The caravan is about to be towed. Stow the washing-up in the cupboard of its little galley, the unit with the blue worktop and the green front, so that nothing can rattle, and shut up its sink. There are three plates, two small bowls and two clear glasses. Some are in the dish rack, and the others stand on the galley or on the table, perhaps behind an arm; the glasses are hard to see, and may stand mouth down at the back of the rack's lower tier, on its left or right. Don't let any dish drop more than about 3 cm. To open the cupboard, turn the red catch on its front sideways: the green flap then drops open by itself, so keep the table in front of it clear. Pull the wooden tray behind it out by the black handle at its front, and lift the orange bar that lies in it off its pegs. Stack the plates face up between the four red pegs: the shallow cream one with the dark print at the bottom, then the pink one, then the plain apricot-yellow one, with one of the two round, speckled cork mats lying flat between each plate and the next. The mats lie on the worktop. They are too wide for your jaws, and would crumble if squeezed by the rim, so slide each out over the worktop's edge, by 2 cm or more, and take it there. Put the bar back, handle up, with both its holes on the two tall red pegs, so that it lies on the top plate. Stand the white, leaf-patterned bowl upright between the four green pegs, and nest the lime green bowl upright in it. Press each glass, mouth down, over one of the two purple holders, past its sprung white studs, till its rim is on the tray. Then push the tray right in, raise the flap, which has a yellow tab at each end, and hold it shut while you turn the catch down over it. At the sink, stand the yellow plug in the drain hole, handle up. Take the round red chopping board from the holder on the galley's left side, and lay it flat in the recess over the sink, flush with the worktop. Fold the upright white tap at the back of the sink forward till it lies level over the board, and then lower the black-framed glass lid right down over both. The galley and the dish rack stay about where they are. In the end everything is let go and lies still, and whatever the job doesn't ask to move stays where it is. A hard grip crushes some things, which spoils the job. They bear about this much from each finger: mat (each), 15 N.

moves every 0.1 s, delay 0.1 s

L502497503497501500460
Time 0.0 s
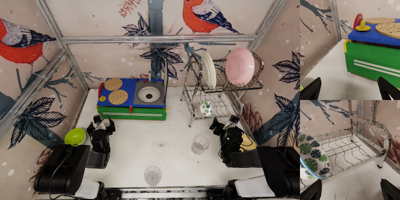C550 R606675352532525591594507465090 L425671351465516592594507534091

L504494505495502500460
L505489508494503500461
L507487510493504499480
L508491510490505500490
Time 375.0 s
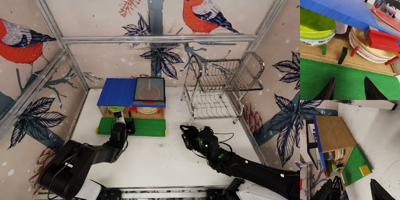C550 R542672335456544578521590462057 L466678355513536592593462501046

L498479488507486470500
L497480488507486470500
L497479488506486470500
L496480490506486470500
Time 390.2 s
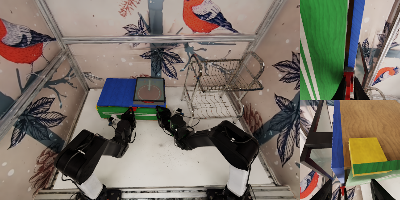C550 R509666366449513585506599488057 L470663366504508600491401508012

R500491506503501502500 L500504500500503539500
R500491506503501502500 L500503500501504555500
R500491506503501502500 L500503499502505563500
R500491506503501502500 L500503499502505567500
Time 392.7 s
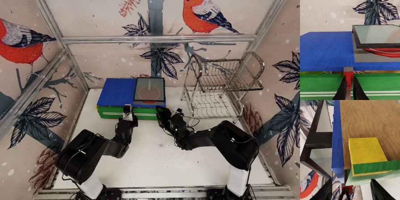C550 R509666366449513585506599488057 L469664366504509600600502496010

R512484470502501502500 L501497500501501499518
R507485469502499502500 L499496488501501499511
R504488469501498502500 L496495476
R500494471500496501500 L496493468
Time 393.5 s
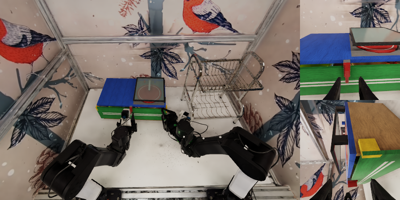C550 R516661358453510588504600491057 L469660356507506600600501492028

R495500483499496501500 L497501486498498501500
R495499482499496501500 L497500485
R495499483499496501500 L497499486
R494499483499495501500 L497501486
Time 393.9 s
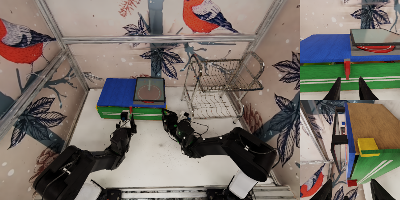C550 R516661357454510588504600491057 L469659353507506600600501493028

R494500483499495501500 L497502486
R495501483499495500500 L497501487
R494500483499495500500 L497502489
R494499484499495501500 L497504492
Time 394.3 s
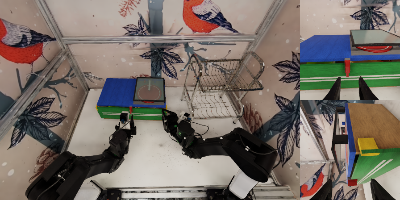C550 R517661357454509588504600492057 L469657350507506600600501493028

R494500484499495501500 L497506494498498500500
R494501484499495500500 L497506494
R494501485499495500500 L498505495
R494500488499496501500 L498505495
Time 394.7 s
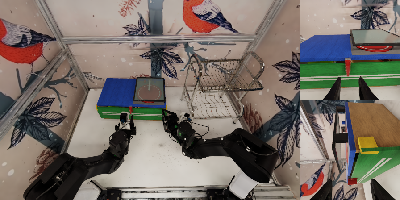C550 R516661355453509588504600492057 L469657350506507600600502494028

R495500493499497501500 L498503496
R497502496 L498501497
R498502498
R499501499
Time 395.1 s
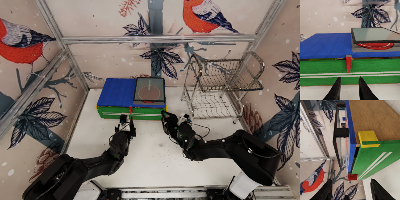C550 R515660353451509587504600492057 L468658349505508600600502495028

hold
hold
hold
R500502500
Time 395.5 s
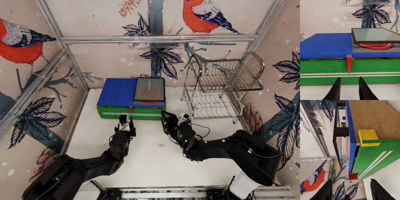C550 R515660353450509586503600491057 L468658348505507600600501495028

R500502500
R500502500
R500502500
hold
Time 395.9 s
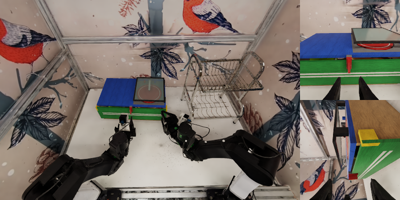C550 R515660353450509586503600491057 L468658348505508600600501495028

hold
hold
hold
hold
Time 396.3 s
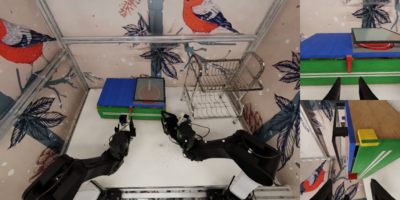C550 R515660353450510586503600491057 L468658348505508600600501495028

hold
hold
hold
hold
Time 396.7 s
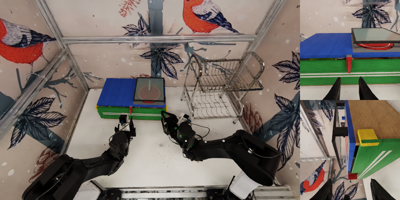C550 R515660353450510586503600491057 L468658348505508600600501495028

done
